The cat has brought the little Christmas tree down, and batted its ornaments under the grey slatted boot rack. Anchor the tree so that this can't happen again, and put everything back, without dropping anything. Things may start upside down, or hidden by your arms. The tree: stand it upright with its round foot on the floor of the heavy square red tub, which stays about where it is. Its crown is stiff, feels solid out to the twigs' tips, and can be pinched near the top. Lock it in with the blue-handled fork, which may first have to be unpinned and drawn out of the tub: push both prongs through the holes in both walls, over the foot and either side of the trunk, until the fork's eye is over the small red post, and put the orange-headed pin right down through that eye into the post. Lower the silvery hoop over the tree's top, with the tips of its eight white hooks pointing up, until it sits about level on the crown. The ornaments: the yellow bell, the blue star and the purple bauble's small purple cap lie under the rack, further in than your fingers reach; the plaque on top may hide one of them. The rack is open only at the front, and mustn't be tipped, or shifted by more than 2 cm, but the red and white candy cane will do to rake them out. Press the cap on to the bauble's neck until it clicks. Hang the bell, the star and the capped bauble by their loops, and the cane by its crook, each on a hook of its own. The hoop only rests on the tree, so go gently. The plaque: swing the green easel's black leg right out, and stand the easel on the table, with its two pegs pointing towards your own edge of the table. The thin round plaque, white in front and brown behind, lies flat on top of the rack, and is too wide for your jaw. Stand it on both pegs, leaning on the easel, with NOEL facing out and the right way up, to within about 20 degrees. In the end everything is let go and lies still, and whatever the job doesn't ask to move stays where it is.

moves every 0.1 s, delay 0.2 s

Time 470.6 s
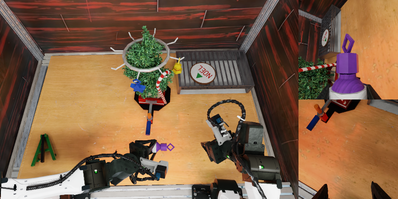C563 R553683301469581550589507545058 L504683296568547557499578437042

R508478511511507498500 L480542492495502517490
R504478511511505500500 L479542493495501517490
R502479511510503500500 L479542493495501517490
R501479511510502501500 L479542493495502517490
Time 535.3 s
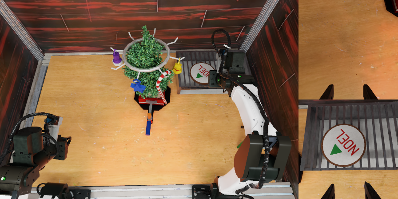C563 R570688375497579561600501503040 L418682304512576563598500482036

R492515574510502498500
R492518573509502499500
R492519567507501499500
R493520561505501499500
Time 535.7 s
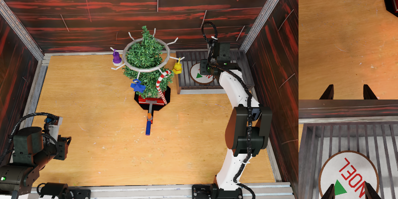C563 R566697397498576565600500502040 L418682304512576563598500482036

R496518543502501499500
R499519527499501499500
R501520512496501499500
R501520508495501499500
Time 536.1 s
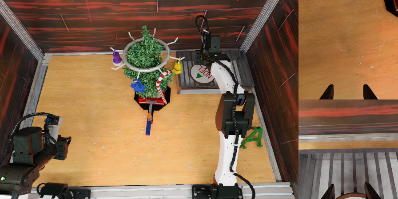C563 R564704416498572569600500502040 L418682304512576563598500482036

R501519505495501499500
R501519503495501499500
R501517500495501499500
R501515501496501499500
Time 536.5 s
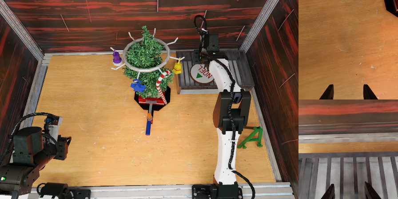C563 R564707418499574567600500502040 L418682304512576563598500482036

R501513501497501500500
R501511502
R501510502
R500510502
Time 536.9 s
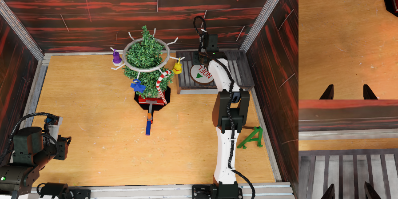C563 R564710417499576564600500502040 L418682304512576563598500482036

R501509502
R501508502
R501508502
R501508502
R501508502
R501508502
R501507502
R501504502
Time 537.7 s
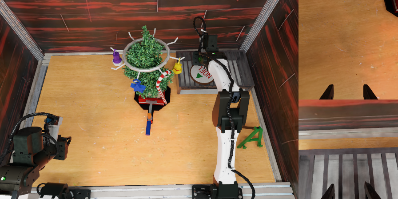C563 R564711417499577564600500502040 L418682304512576563598500482036

hold
R500498501
R500498501
hold
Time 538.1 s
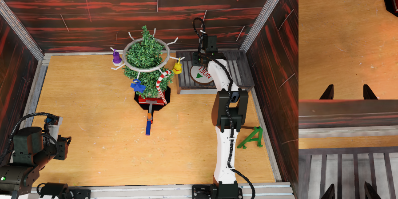C563 R564712418499577563600500501040 L418682304512576563598500482036

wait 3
R500499497
R500500494499500499500
R500500487497500499500
R499500480496500500500
R499498474495500500500
R499498469493500500500
R498499468492500500500
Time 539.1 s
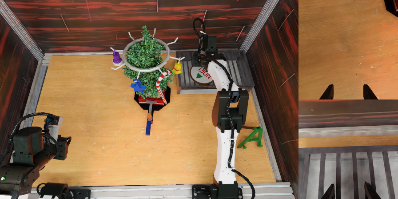C563 R564713416500577563600499501040 L418682304512576563598500482036

R498500467492499500500
R498501466492499500500
R498502466491499500500
R498502468491499500500
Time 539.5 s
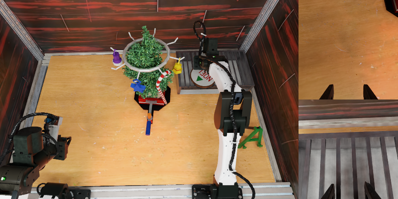C563 R564712410500579561600499501040 L418682304512576563598500482036

R498503469491499500500
R498503470492499500500
R498504472492499500500
R497504475492499501500
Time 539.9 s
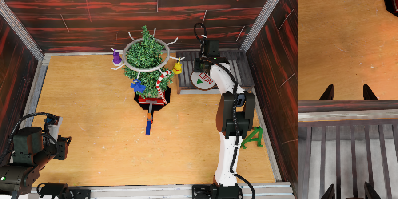C563 R564711405500581558600499501040 L418682304512576563598500482036

R497505477493499501500
R497505478493499501500
R497505478493499500500
R498505480493499501500
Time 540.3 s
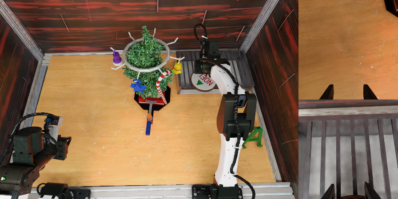C563 R564711403500582557600499501040 L418682304512576563598500482036

R497505480493499501500
R497505480493499501500
R497505480493499501500
R497500482494499501500
R497494484494499501500
R498481491496499500500
R498469499499500500500
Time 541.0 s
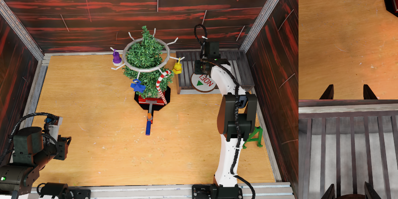C563 R564711402500583556600499501040 L418682304512576563598500482036

R498461494504495496505
R498460488509491493505
R500467467513483485513
R502465458519477479510
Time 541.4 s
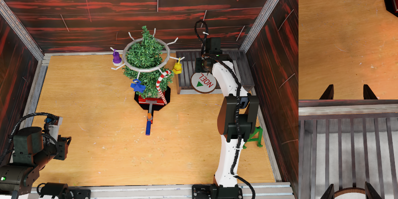C563 R564706398500585553600498503044 L418682304512576563598500482036

R503460456525473475515
R503454463529470473510
R502455468531470472509
R502457468531469471505
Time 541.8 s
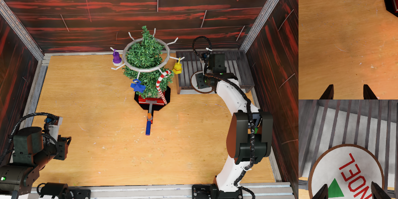C563 R564703379502581559596482521060 L418682304512576563598500482036

R501464473529471469500
R500468477529473468500
R500474487528476466500
R499481492528479464500
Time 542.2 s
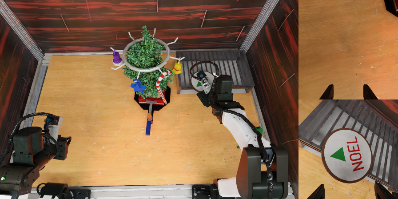C563 R564697364501566575579453540067 L418682304512576563598500482036

R498484499528481462500
R498485502529484461500
R497482504531485460500
R497482505532486460500
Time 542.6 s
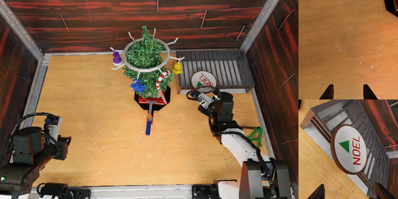C563 R563700357501549587545422544067 L418682304512576563598500482036

R498484506529489465500
R498482507527491470500
R498478510524493479500
R499480511521495486500
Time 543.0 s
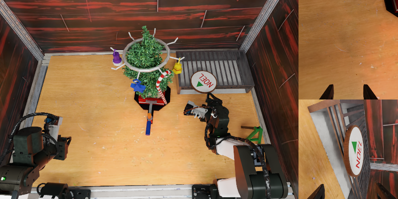C563 R562706356502536593515408535067 L418682304512576563598500482036

R499482510517497492500
R499486508513498495500
R499486506511499497500
R500486505510499498500
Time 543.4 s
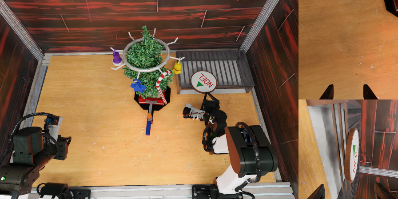C563 R561708358501525597501403525067 L418682304512576563598500482036

R500487504509499498500
R500487504508499498500
R500486503507499498500
R500486503507499498500
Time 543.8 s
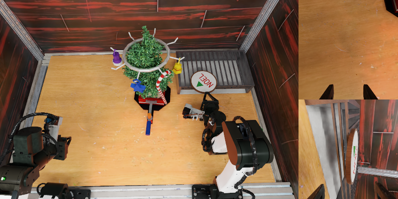C563 R561708359501522597500403522067 L418682304512576563598500482036

R500486503506499499500
R500487503506499499500
R500488502506499499500
R499487502506499499500
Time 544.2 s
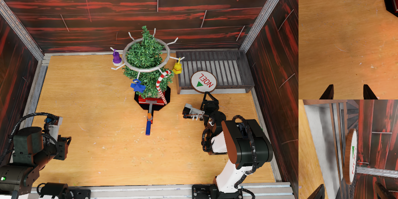C563 R561708359501521598500402521067 L418682304512576563598500482036

R499488502505499499500
R499488502505499499500
R500488502505499499500
R500488502505499499500
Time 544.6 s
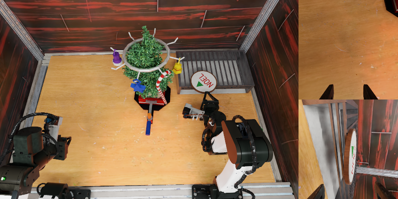C563 R561708359501521598500402521067 L418682304512576563598500482036

R500488502505499499500
R499489502505499499500
R499488502505499499500
R499489502505499499500
R500489502505499499500
R500490502505499499500
R500490502504499499500
R499491502504499499500
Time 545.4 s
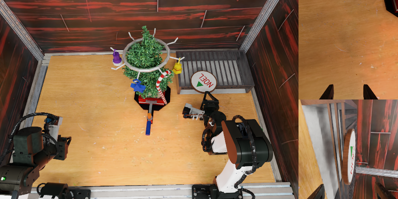C563 R561707359501520598500402520067 L418682304512576563598500482036

R499492502504499499500
R499492502504499499500
R500492502504499499500
R499492502503499499500
R499492502503499499500
R499492502503499499500
R500492502503500499500
R500493504503500499500
R501493507503500499500
R503493514503500499500
R504496519
R503500520
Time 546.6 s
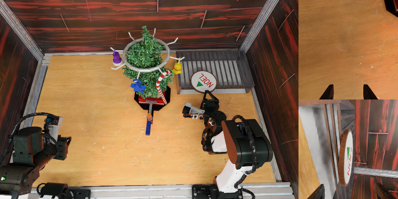C563 R561705360501518598500402518067 L418682304512576563598500482036

R504504518
R504505514
R503505511
R502504507
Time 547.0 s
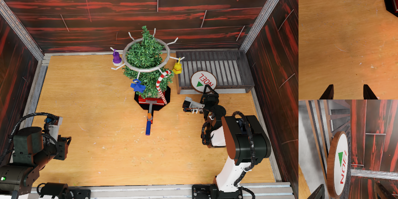C563 R561704367501516599499401516067 L418682304512576563598500482036

R502503505
R502503503
R502503502
R502503501
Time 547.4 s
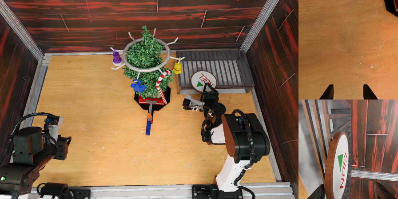C563 R562704369501516599499401516067 L418682304512576563598500482036

R501502501
R502502501
R501501501
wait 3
R501500501500500500460
R501501501500500500460
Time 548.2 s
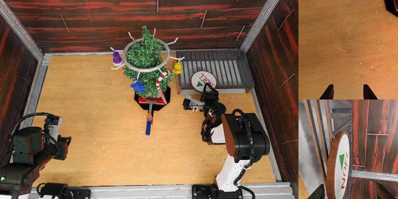C563 R562705369500517599499401517067 L418682304512576563598500482036

R501501500500500500460
R501499501501500500471
R501498501501500500481
R501499500501500500493
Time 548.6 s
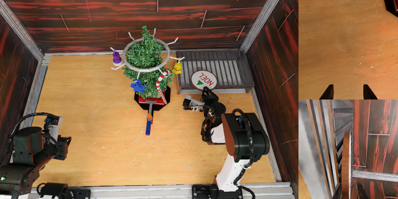C563 R562706369500517598499402517013 L418682304512576563598500482036

R501499500501500500493
R501499500501500500493
hold
hold
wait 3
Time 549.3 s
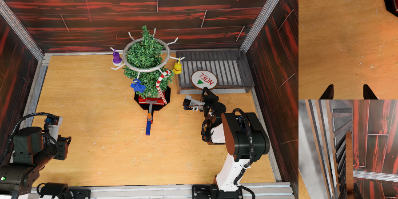C563 R562706369500517599499401517007 L418682304512576563598500482036

R500494497
R500489494
R500478487
R500467480
R501460474501503503493
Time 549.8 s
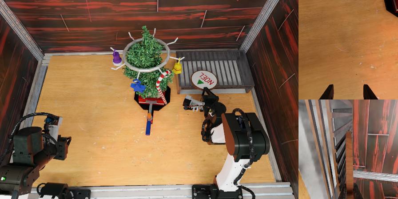C563 R562705369500517598499402517007 L418682304512576563598500482036

R502462471499506505493
R505475462495514514493
R508486456492522522493
R510494450489528528493
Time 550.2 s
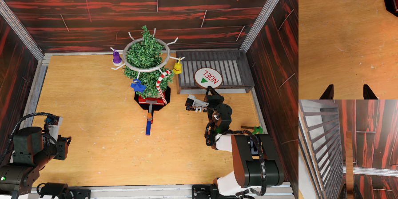C563 R563691362503513599501401513007 L418682304512576563598500482036

R516498448488532531493
R521502445487535532493
R523503444486537532493
R523499444487537532493
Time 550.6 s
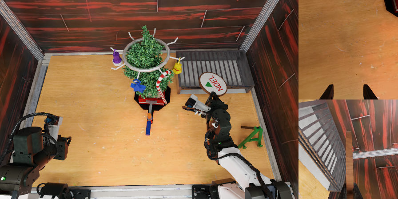C563 R563682348518521596529405515008 L418682304512576563598500482036

R524495442488538531493
R524496438488539530493
R524497435488539529493
R524497433488538529493
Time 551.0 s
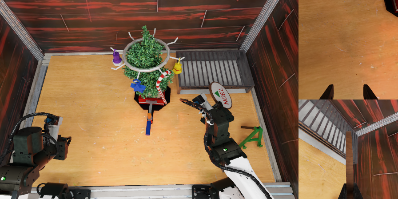C563 R567677335536539585561421510008 L418682304512576563598500482036

R524495431489539528493
R525497434491539525493
R525499438493539522493
R528503447496540517493
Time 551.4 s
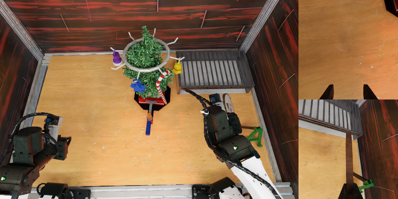C563 R572673321545560566583445493008 L418682304512576563598500482036

R529505456499540513493
R532508469504541507493
R534509478507542502493
R536509487510542497493
